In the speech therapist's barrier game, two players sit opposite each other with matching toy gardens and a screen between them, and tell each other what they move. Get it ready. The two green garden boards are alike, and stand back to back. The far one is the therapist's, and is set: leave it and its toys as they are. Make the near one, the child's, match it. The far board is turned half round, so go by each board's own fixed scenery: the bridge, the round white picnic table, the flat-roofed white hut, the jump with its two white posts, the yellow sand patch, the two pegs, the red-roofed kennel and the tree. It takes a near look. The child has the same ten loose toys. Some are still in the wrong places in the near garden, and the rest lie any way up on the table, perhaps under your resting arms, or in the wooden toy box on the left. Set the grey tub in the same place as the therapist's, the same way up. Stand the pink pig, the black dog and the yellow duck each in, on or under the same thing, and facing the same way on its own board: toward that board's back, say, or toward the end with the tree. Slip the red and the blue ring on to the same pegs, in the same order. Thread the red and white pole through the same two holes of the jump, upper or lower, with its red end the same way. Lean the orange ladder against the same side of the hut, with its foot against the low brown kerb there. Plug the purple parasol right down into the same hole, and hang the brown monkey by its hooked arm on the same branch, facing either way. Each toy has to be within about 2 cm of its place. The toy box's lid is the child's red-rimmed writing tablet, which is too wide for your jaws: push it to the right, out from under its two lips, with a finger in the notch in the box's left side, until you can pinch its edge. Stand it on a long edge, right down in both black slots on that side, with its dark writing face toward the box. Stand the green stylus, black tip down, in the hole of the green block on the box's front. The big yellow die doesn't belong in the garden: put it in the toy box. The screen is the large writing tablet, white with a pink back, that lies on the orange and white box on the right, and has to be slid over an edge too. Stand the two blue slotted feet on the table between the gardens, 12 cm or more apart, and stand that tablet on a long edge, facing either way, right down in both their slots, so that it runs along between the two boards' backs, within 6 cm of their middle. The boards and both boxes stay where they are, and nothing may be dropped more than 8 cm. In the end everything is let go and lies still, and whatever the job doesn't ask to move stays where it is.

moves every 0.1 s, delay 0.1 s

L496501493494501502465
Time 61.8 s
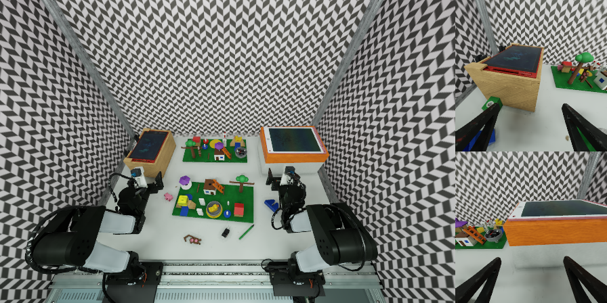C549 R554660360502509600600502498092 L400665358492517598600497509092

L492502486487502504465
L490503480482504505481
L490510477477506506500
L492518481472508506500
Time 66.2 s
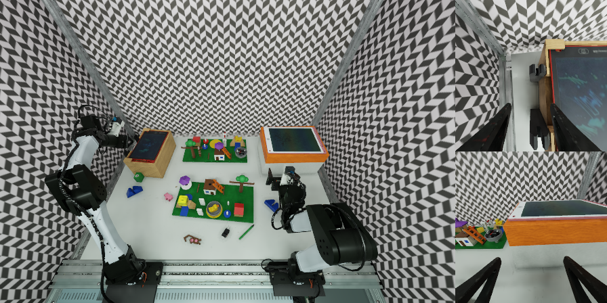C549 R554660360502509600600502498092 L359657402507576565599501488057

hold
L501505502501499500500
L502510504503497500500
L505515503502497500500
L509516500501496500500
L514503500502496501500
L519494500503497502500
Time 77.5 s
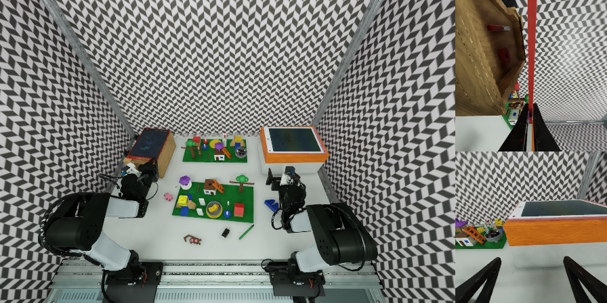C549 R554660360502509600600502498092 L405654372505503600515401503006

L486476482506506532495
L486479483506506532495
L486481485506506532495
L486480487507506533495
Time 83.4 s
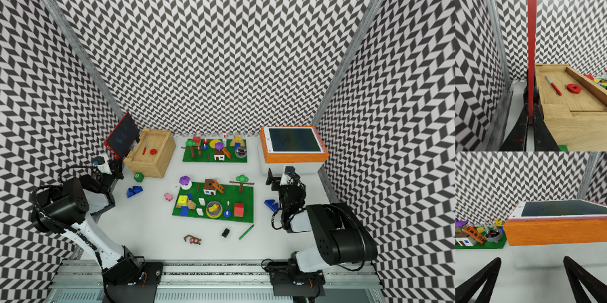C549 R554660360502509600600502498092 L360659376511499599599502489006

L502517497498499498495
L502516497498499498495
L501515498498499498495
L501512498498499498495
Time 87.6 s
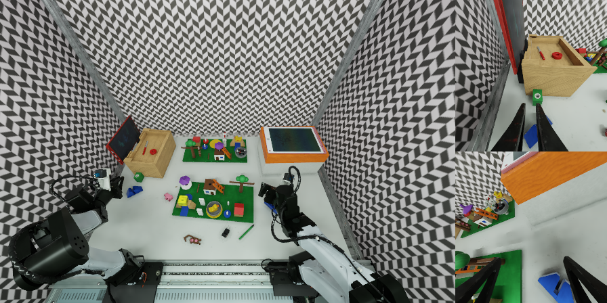C549 R543669341497555583592535481092 L369665351506532595600504493015

R501523460475518504500 L533512484479512517500
R503520460476520501500 L533512486480514516500
R505516461477522498500 L531508489482516516500
R507513464479524494500 L529506491483517515500
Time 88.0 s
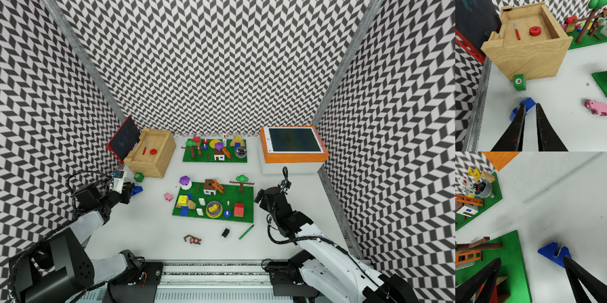C549 R539675330501573568586534462092 L381671346512554584597512478015

R510510466481525490500 L528505492483518514500
R511506471486527485500 L523499498487518514500
R512501476490528481500 L520493503490519514500
R513508488494525480500 L515493504490519513500
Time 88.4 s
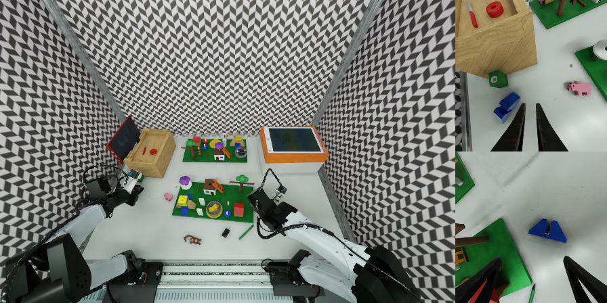C549 R535679322518584551579518442092 L391674344520570569589516458015

R515516498497523479500 L512495502488520513500
R518512500499516484500 L505496500487520512500
R515503499501509489500 L501496499486520512500
R511491499503505493500 L490496500485520510500
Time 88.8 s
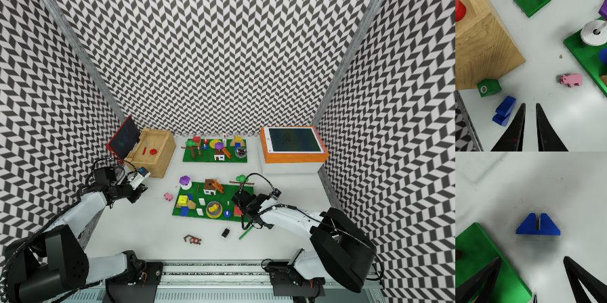C549 R536685322539583540568503427092 L395675344523582553578517440015

R510490500503503494500 L483495500484521509500
R509491499502501494500 L471496500485520505500
R509492499501500494500 L463497497487517502500
R507493498501500495500 L462497495489515500500
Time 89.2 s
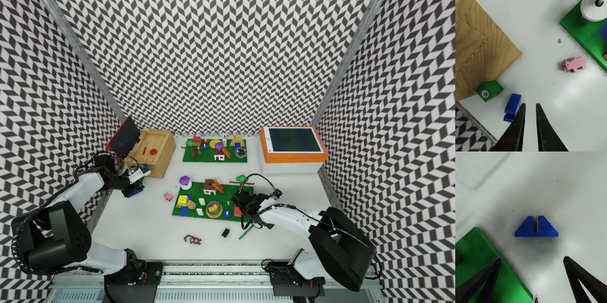C549 R537685322541582540566504425092 L391675346525590536566511426015

R505494499501500496500 L476496494493512499500
R503496499 L484497498496510499500
R501498500 L487499500499508498500
L484500504500506498500
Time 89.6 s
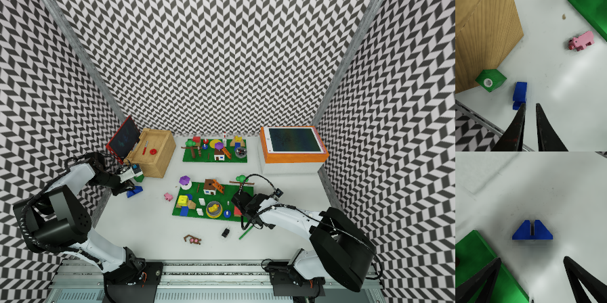C549 R539683321545580541566501425092 L380677345528593522558502418015

L483500506502504498500
L487497507503504498500
L489496508503503498500
L491495508503503498500
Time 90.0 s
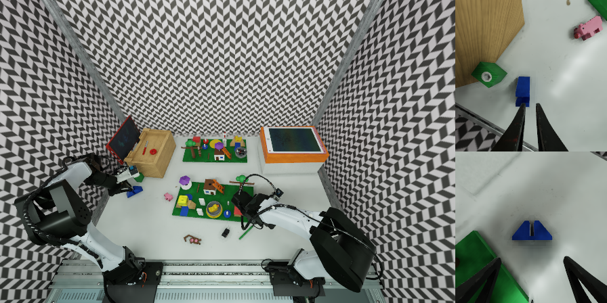C549 R539683321545579541566501425092 L375680345530594519556499417015

L491495508503502498500
L492495507504502498500
L492495507504502498500
L494494507504502498500
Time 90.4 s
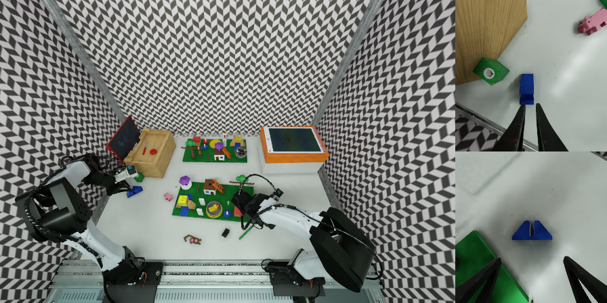C549 R539683321545579541566501425092 L373681345530594518555499416015

L497493508504502498500
L499492507504501498500
L499492507504501498500
L499492507504501498500
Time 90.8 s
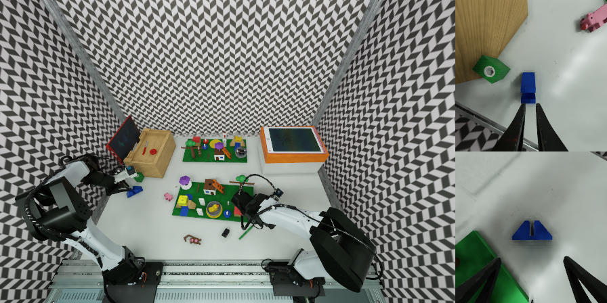C549 R539683321545579541566501425092 L372681345530594518554499416015

L499492507504501498500
L500493506503500498500
L501496503502500498500
L502498501
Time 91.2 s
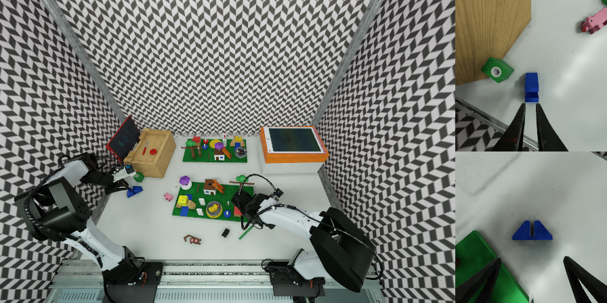C549 R539683322545579541566501425092 L371680347531593520553501415015

hold
hold
hold
hold
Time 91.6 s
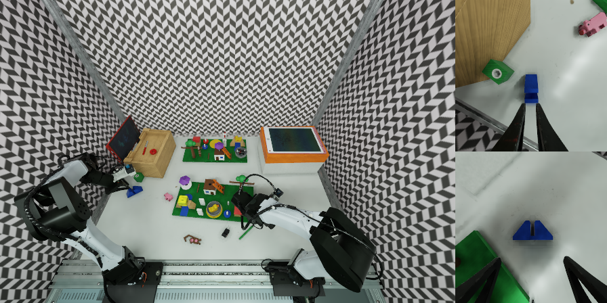C549 R539683322545579541566501425092 L372679347532592521553501415015

hold
L499500500500500500529
L499500500500500500529
L499500500500500500517
hold
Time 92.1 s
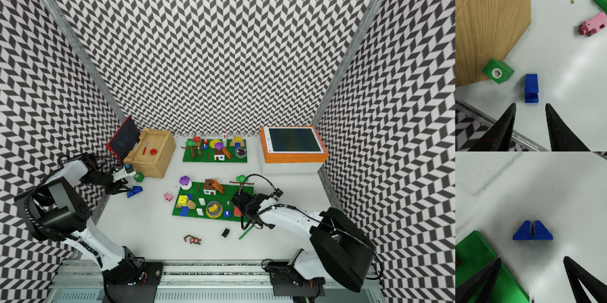C549 R539683322545579541566501425092 L372679347532592521553500416043

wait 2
L505511503500499500500
L508519505
L510524505500498500500
L511526503499497499500
L512522504
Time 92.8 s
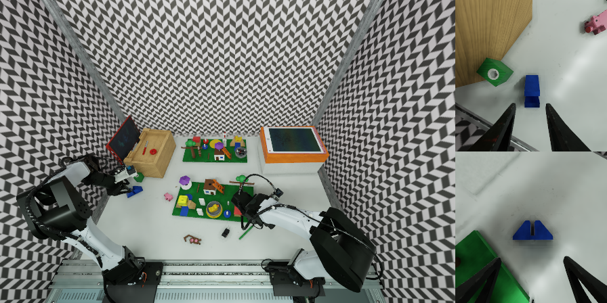C549 R539683322545579541566501425092 L372683347532592521554500416044

L510518505
L508514504
L507513503499499500500
L508513502
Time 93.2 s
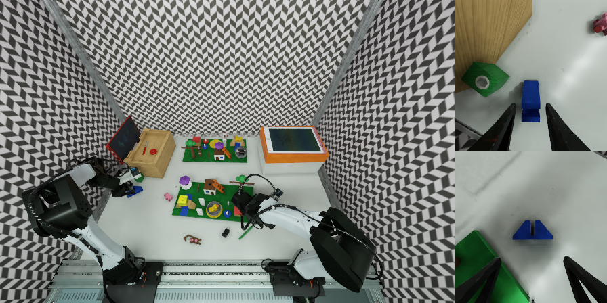C549 R539683322545580541566501425092 L374688348532592521555500417044

L509514501
L508511500
L505507500
L501504501500501500500
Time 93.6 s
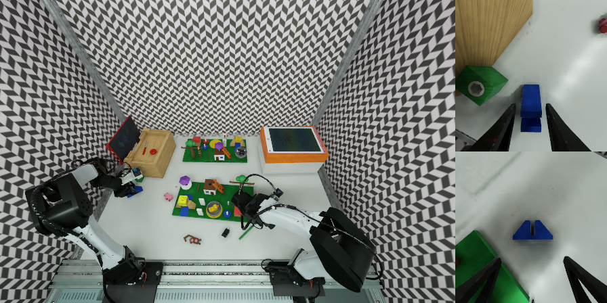C549 R539683322545580541566501425092 L375690349532592521556500417044

L501504501
L502503501
L503502502
L503501502
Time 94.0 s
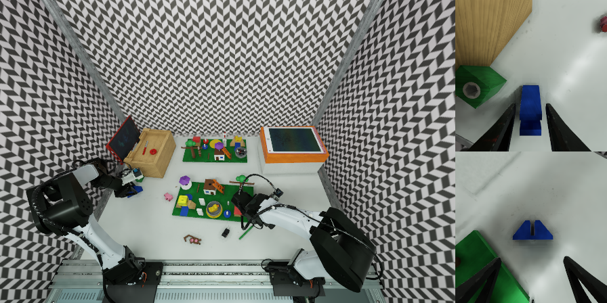C549 R539683322545580541566501425092 L375691349533592520555499417044

L502501502
L502500502
L502500502
hold
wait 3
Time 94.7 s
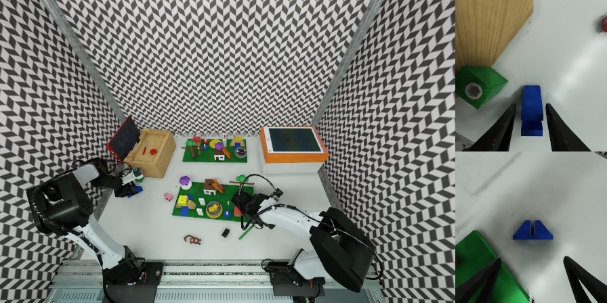C549 R539683322545580541566501425092 L375691349532592521555500417044

hold
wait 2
L500501499500499500471
L500501499500499500471
L500500499500499500484
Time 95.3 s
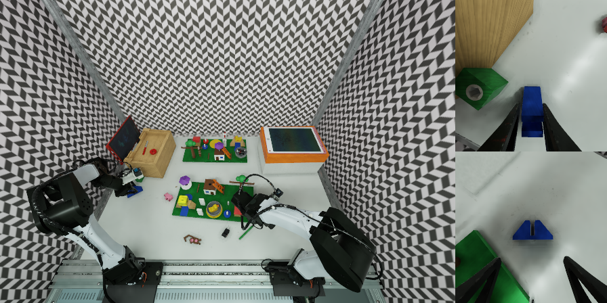C549 R539683322545580541566501425092 L375691349532592521555500417029

L500501499500500500489
L500501499500500500489
L500501499500500500489
L501482497
L501463495499501500490
L508457485496501500490
L514452477495501500490
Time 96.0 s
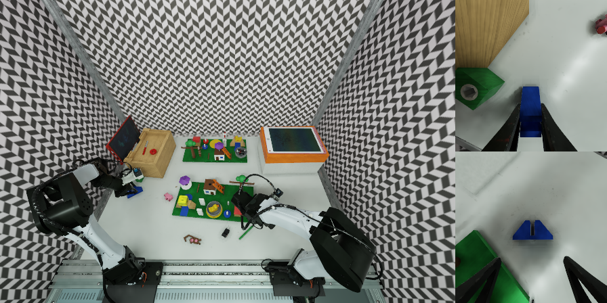C549 R539683322545580541566501425092 L376689348534592518555497417026

L515459476496501501490
L520465471494501501490
L524472467492501502490
L527473465491501502490
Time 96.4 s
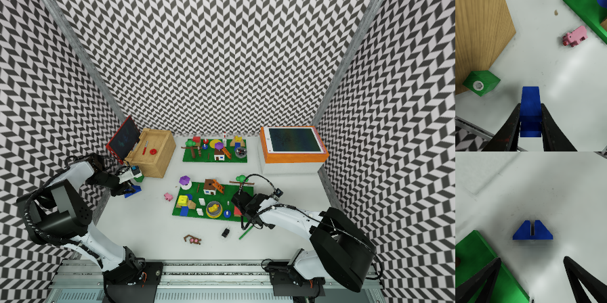C549 R539683322545580541566501425092 L380679344534592517553496416026

L532464469492498505490
L535455474494494508490
L540450484496488512490
L542449492497483513490
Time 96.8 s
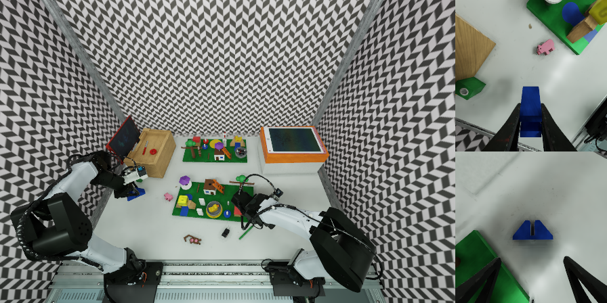C549 R539683322545580541566501425092 L393669336531595510552492415026

L540450507501476512490
L536448523507472512490
L529453529510471509490
L524459531511472506490
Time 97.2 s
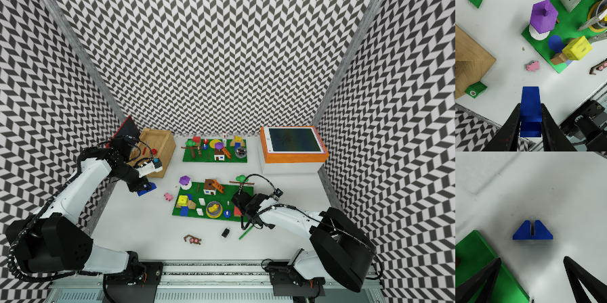C549 R539683322545580541566501425092 L411656338520597513563498422026

L519465530511474504490
L510473525510479503490
L512475528511480502490
L517475530512481500490
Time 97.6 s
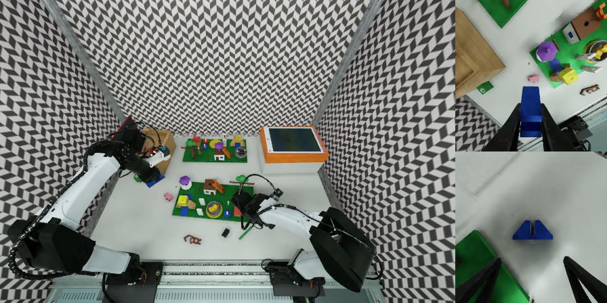C549 R539683322545580541566501425092 L419649343514596522576504435026

L525471536514480499490
L517473532514484499490
L517476534514483498490
L519478536514482497490
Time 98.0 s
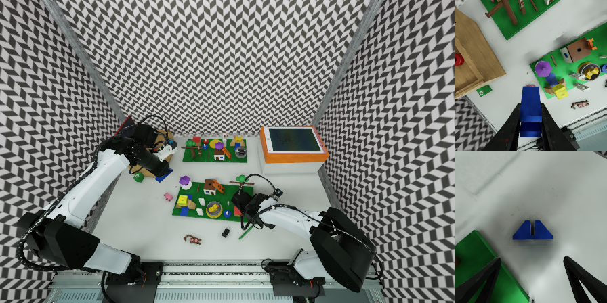C549 R539683322545580541566501425092 L428645348513595528583506444026

L526477542515480496490
L521478536514485496490
L520483537514484495490
L519487539514483495490
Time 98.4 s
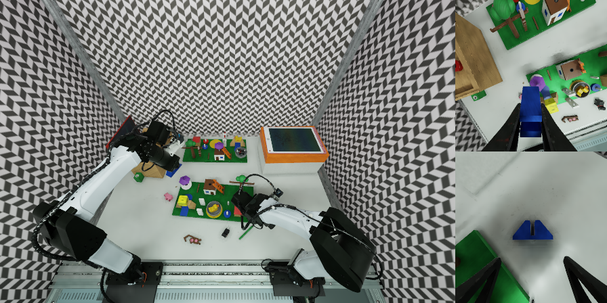C549 R539683322545580541566501425092 L437645355513593534589504455026

L524490546515482494490
L521488541514485495490
L519492541514486495490
L517495542513485495490
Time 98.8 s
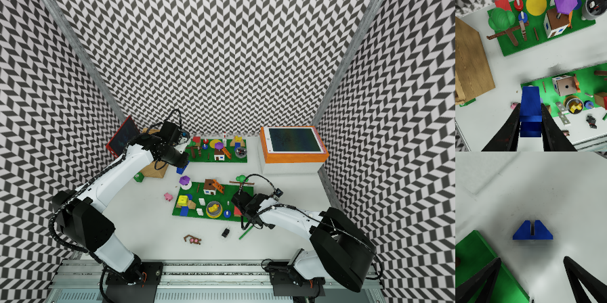C549 R539683322545580541566501425092 L444649361512592538594501466026

L520500546513484495490
L516496539513487496490
L513501536512488497490
L509504535511488497490
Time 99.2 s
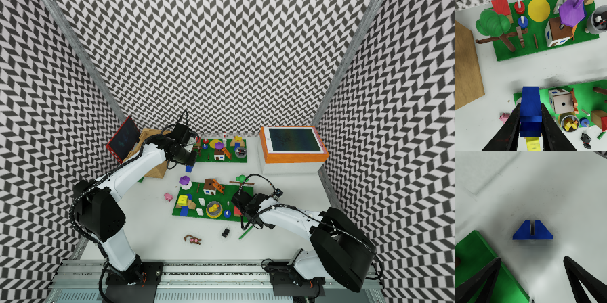C549 R539683322545580541566501425092 L450656368511591540597499476026

L509514537510487498490
L507513532509489499490
L506517528508490500490
L503518525507490500490
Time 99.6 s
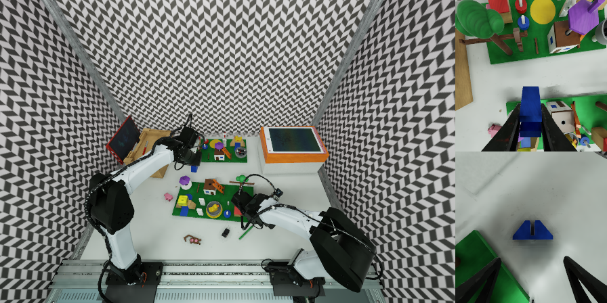C549 R539683322545580541566501425092 L453664373510591541599497483026

L502523525507490500490
L501522523506491501490
L500519519506493501490
L500512518507494501490
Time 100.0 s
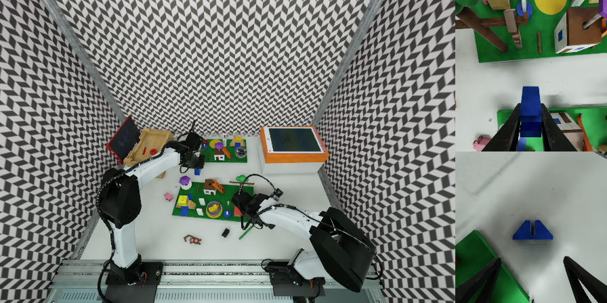C549 R539683322545580541566501425092 L455674375508592539599496488026

L499507517507495501490
L499505517507496501490
L499504516507496501490
L498503515506496502490
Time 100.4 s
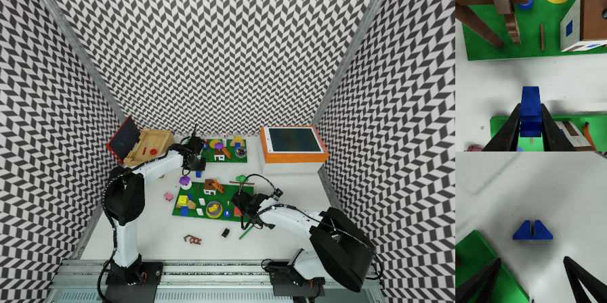C549 R539683322545580541566501425092 L455681376507592538599496491026

L498501515506496502490
L498501515506497501490
L498500515507497501490
L498500515506497501490
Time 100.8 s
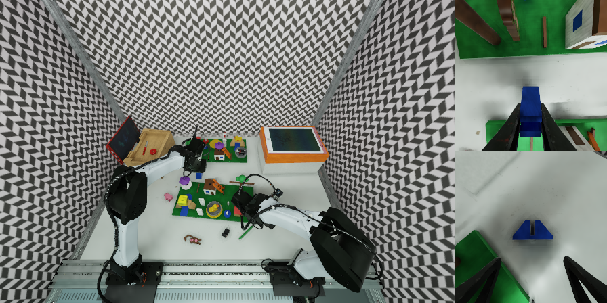C549 R539683322545580541566501425092 L455685376507593537600496491026

L498498515506497501490
L498496515506497501490
L498493515507497501490
L498491515507497501490
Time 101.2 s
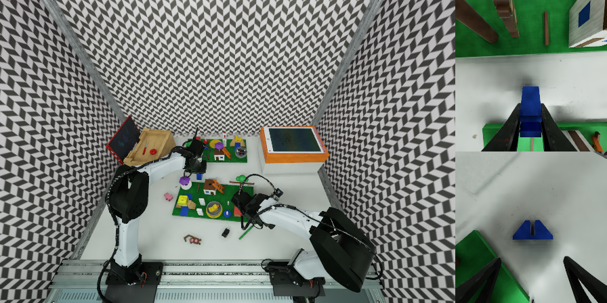C549 R539683322545580541566501425092 L455687375507593537600496492026

L498491514507497501490
L497492513506497501490
L497493510505498502490
L499494507503498501490
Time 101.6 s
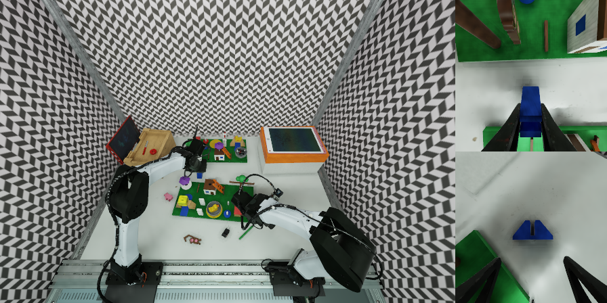C549 R539683322545580541566501425092 L455686377506592540600497493026

L500495505
L500496504
L501497502
hold
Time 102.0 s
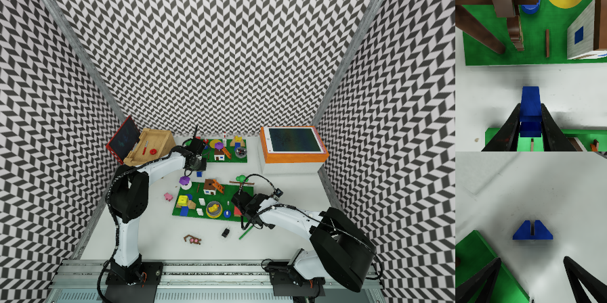C549 R539683322545580541566501425092 L455685379505591542600498494026

hold
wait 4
L499506498499501501490
L499510498498501501490
L499512497
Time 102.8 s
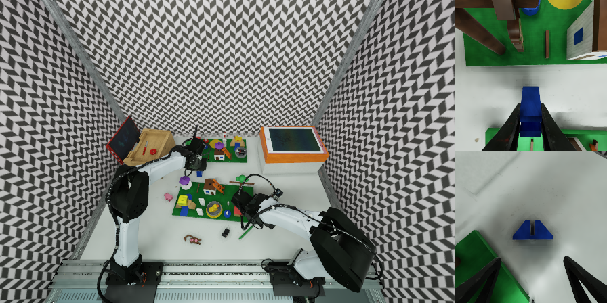C549 R539683322545580541566501425092 L455685379504591542600498494026

L499513497497500501490
L499512497
L499510497498500501490
L500508497
